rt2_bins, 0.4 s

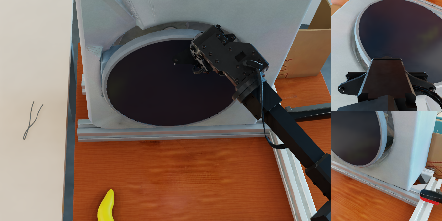R 277 115 338, 65 -12 -75, -21 92 -33, 0. Camera -207 247 842, 58 -10 -81, -6 -99 9

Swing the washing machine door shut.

0 132 127 128 128 128 128 255
